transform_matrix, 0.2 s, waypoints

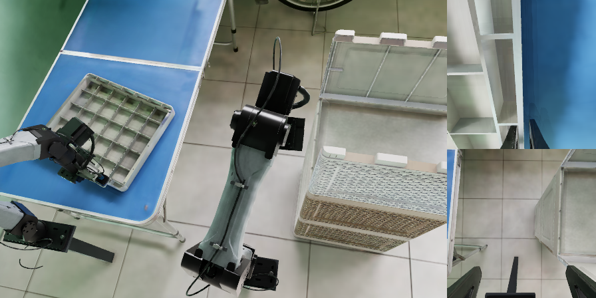R 272 -353 304, 46 -1 -89, 1 -100 2, 92. L 201 207 21, 0 -1 -100, -95 31 -1, 14. Camera -91 -370 976, 41 15 -90, 17 -98 -9
right matrix: 0.887 0.013 0.461 0.272 0.020 -1.000 -0.010 -0.353 0.461 0.018 -0.887 0.304; gripper: 0.092
left matrix: -0.312 -0.950 0.004 0.201 -0.950 0.312 -0.007 0.207 0.005 -0.006 -1.000 0.021; gripper: 0.014

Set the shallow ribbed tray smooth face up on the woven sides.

right matrix: 0.887 0.013 0.462 0.272 0.020 -1.000 -0.010 -0.353 0.461 0.018 -0.887 0.304
left matrix: -0.302 -0.953 -0.002 0.203 -0.953 0.302 -0.008 0.209 0.008 -0.001 -1.000 0.020; gripper: 0.000
